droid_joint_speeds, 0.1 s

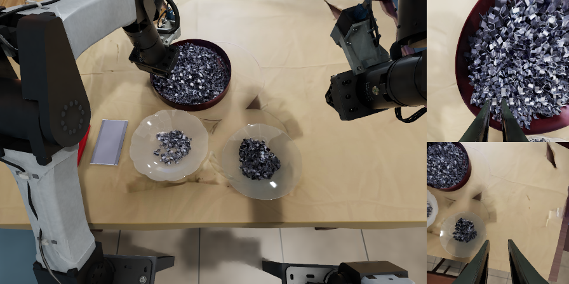R joints 4 73 67 -55 -2 -15, 309 -198 193, 47 8 -88, 32 -94 8, 31. L joints -8 129 105 -56 2 10, 470 155 40, 16 -6 -99, -32 -95 1, 19. Camera 59 1 549, 40 3 -92, 4 -100 -2

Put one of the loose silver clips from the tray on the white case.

[0.00, 0.00, 0.00, 0.00, 0.00, 0.00, 0.66, 0.00, 0.03, 0.01, -0.01, 0.03, -0.01, 0.96]
